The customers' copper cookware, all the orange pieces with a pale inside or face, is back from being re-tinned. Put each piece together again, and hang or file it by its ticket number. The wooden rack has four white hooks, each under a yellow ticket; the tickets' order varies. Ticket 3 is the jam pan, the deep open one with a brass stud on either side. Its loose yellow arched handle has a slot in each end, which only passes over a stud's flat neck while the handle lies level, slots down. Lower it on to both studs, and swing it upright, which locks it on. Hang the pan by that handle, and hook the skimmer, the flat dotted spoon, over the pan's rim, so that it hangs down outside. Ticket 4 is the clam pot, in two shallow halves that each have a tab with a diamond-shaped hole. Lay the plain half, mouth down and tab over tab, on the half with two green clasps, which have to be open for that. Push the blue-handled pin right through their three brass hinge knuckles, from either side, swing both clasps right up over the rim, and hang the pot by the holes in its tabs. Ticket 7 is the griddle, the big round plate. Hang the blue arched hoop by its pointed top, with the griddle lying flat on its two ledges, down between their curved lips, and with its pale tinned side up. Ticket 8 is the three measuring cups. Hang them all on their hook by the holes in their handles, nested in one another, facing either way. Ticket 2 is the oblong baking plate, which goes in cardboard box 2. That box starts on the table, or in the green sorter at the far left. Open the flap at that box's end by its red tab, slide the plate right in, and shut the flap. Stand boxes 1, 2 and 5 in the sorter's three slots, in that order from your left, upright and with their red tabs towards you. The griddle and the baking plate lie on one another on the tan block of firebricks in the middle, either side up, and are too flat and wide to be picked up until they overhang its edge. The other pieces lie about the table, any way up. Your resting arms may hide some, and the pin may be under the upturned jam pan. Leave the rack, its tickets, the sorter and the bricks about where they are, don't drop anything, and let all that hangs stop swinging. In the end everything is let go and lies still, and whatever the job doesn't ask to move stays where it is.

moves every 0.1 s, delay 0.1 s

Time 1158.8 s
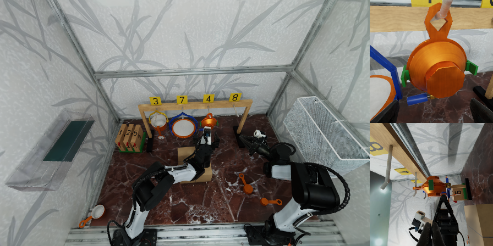C549 R567665368421490561483598494000 L527671379511502599599501489090

L498505505502487498500
L499504503501489499500
L501506502501491499500
L502507502500492500500
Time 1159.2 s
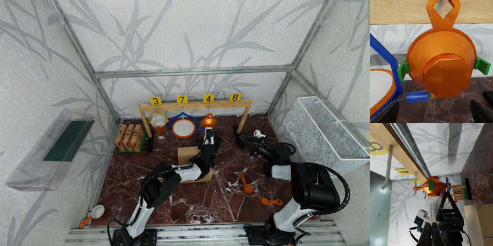C549 R567665368421490561483598494000 L527672380500500600600500500090

L503509502500492500500
L502509502500493501500
L501508501500495501500
L500506500500497502500
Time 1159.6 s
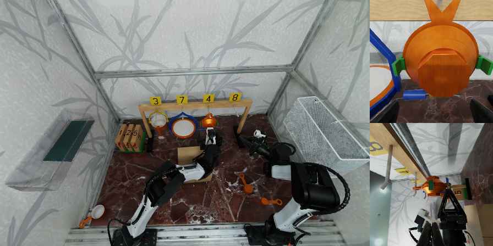C549 R567665368421490561483598494000 L528674381494500600600499506090

L500502499
hold
hold
hold
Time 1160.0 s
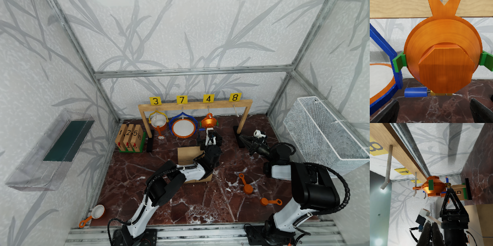C549 R567665368421490561483598494000 L528674381492500600600500508090

L502501500
L501502500
hold
hold
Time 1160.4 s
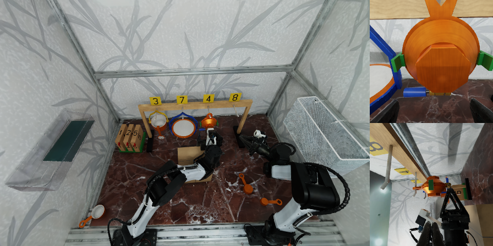C549 R567665368421490561483598494000 L528675381492499600600501508090

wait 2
L498501505
L497501510500500499500
L497501513
L497502515
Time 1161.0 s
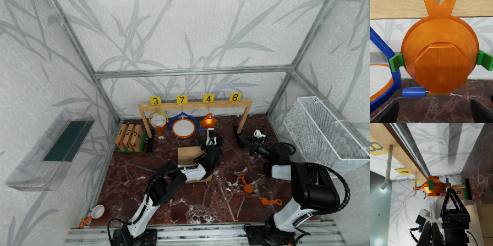C549 R567665368421490561483598494000 L529674382492499600600500508090

L498502515499500497500
L501503514499500495500
L506503509499501493500
L509504506499501492500
